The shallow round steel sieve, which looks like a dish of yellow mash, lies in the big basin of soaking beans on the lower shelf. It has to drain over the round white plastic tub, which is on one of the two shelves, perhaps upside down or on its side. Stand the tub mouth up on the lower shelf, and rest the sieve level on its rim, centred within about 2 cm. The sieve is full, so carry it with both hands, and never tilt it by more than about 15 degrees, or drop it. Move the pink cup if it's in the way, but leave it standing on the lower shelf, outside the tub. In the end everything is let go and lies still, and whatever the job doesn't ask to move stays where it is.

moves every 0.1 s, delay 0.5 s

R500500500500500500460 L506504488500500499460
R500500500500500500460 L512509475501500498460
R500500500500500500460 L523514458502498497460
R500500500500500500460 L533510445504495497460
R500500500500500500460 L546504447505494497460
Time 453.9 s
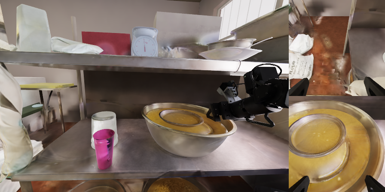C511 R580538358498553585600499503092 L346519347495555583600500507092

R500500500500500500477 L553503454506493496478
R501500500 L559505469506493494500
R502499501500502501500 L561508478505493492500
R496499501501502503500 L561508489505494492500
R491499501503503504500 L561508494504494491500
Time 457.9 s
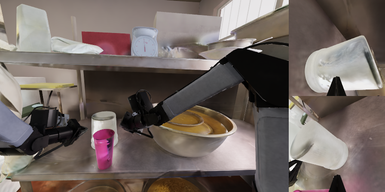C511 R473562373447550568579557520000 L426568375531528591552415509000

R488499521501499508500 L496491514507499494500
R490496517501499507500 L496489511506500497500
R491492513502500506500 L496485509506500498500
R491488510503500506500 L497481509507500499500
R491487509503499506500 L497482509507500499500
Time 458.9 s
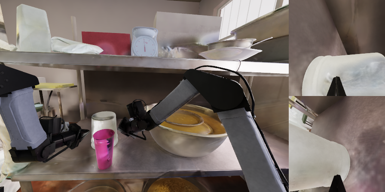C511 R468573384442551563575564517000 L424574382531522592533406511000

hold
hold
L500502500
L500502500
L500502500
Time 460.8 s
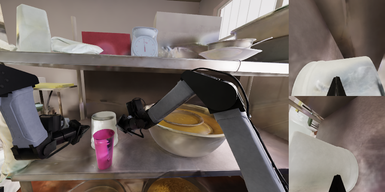C511 R463568389438545565570569520000 L425568385533515593533406503000

R492503490499497499500 L507503499
R493503491499498499500 L506503499
R495503493 L505503499
R495502493 L505503499
R495502493 L505503499
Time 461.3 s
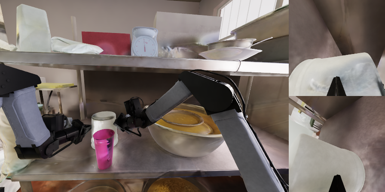C511 R461568388437544564569569520000 L427568385534515593533406503000

R495502493 L505503499
R495502493 L505503499
R495502493 L505502499
R495502494 L504502498
R495502494 L504502498
R495502494 L504502498
R496502494 L504501498
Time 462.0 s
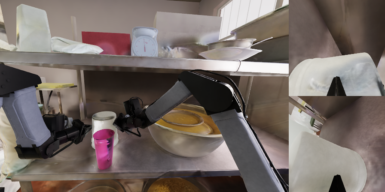C511 R461568388437544564569569520000 L428568385534515593533406503000

R496501495499497500500 L504501498
R496501495 L504501498
R496501495 L503500498
R496501495 L504500498
R496501496 L503500498
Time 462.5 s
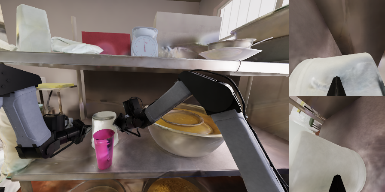C511 R461568388438545565570568520000 L428569386534516593533406504000

R496501496 L503500499
R496501496 L503500499
R496500496 L503500499
R497500497 L503499499
R497500497 L503499499
R497500497 L503499499
R497500497 L503499499
R497500497 L503499499
R497500497 L503499499
R497500497 L503499499
R497500497 L503499499
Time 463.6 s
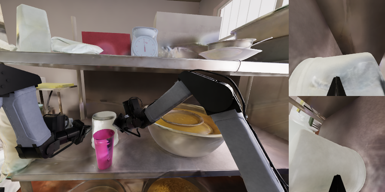C511 R461568387438545564570568520000 L428569385534516593533406505000

R497500497 L503499499
R496501498499499500500 L503499500501500501500
R494502500499500499500 L504499501501498501500
R492502497499499500500 L507501500500500500500
R489502494499497501500 L511503498499503500500
R491504492497497500500 L511507496495504500500
R492506491494497499500 L510510495492503499500
R493506490490497499500 L510512494488503499500
R494506488487497498500 L509513493485503499500
R494504487484497498500 L509510494483503499500
R495501488482497499500 L508507495482503498500
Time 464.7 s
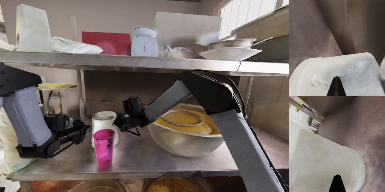C511 R461568388439548563572567518000 L428570386532518593533406506000

R494497489481497500500 L507503496482503498500
R494493492481497501500 L506499497483503498500
R494489497482498502500 L505495499485503498500
R494486501483498503500 L504491501487502498500
R494483505485499504500 L504488503488502498500
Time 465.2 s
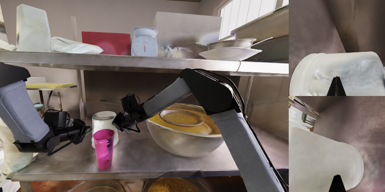C511 R461569386442560555575566507000 L428570384533531589532408521000

R494481509486500505500 L503487504489502498500
R493480513489501506500 L502486506491502499500
R493479516491502507500 L501487506492502499500
R490474523497502508500 L500485509496501499500
R487470529502502510500 L500481512
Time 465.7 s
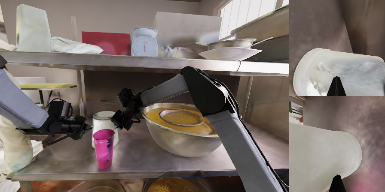C511 R460569383445574538578562493000 L429569384534545582531412536000

R487472527505502510500 L500486510
R489472523507502511500 L500493506
R496476521508503508500 L493502504
R509487525507506502500 L477503508500491504500
R517491531507509500500 L469502512501488506500
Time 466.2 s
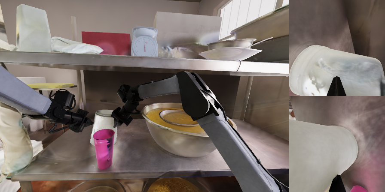C511 R459568385446580526579559481000 L429563388535552578531415543000

R520492533507510499500 L469501513502488506500
R518493529507510498500 L474502512502489506500
R517495526506509498500 L481503510501491506500
R512496517505507498500 L486503508501493505500
R506496509504504498500 L489501506502494504500
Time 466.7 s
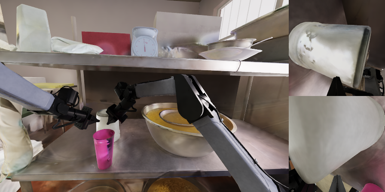C511 R451562383436574521573567487000 L436561386546550573530414540000

R503497503503502499500 L492499504502496503500
R501497500 L495499503502498502500
R500497499 L498498502
R500498497 L499498501
R501498497 L500499501
